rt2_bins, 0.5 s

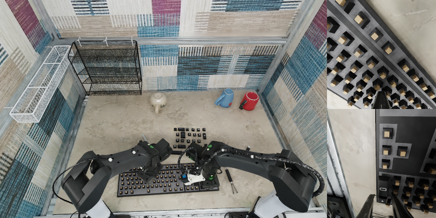R 138 -125 46, -16 -3 -99, 98 5 -17, 26. L 182 119 29, -3 1 -100, 74 -68 -3, 0. Camera -117 55 899, 63 0 -78, -2 -100 -2

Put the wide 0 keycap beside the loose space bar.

0 129 128 121 128 127 128 182 128 128 128 128 128 128 255
